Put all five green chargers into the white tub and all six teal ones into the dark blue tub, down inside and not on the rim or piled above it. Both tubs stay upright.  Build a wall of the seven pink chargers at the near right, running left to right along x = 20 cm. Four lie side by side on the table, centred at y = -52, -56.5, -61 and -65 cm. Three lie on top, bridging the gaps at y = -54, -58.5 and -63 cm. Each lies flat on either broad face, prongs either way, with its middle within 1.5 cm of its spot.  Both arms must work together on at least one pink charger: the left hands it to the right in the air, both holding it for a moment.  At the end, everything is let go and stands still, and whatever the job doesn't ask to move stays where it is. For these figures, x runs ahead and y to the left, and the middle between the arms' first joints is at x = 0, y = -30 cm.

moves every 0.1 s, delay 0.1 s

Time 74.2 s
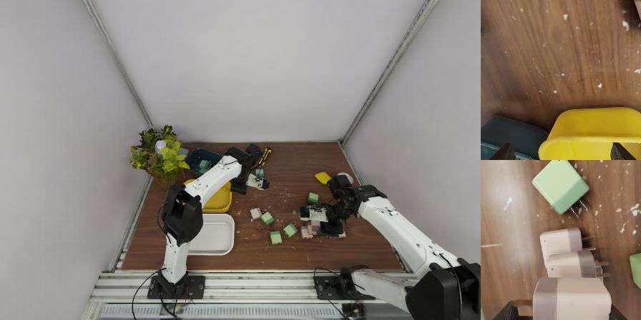C550 R574672311476597496515508598061 L500665353497598518470517406068

R516505500503485509490 L552512431479546504500
R508509501503489507490 L550519431479543504500
R504505503505491502490 L546526441483535503500
R505501505505494498490 L542530451486529501500
R503497504504497498490 L522533466488517502500
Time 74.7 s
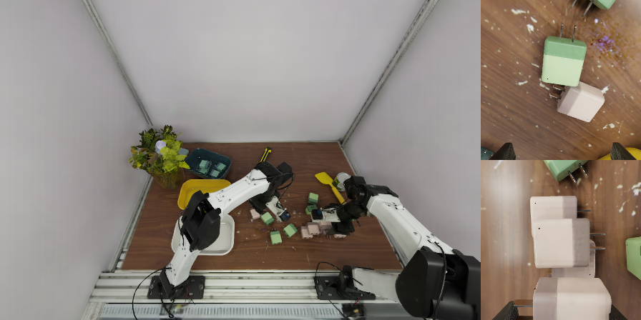C550 R582676313472596497503504600061 L523670331499600504423502436068

R502496501502498498490 L507535478490509502500
R501496498 L500522494495503501500
R500496496 L499510505500500500500
R499496496 L502501507
R499495495 L499500504
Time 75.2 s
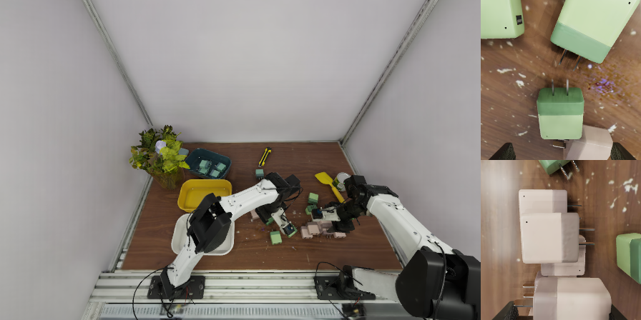C550 R583676315474596500501501600061 L528678325499600502416500446068

R499495495 L497500501497499500500
R499495495 L496500499496499501500
R499495495 L495500498496499501500
R499495495 L495500497496499501500
R499495495 L495500497496499501500
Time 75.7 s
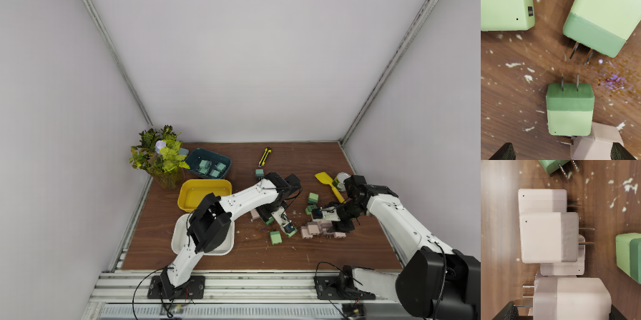C550 R583676315474597500501501600061 L529678327500600504416502446068

R499496495 L495500496496499501500
R499496496 L495501496496499502500
R499496497 L495501496496499502500
R499497499 L494501496495499502500
R499497499 L495501496495499502500
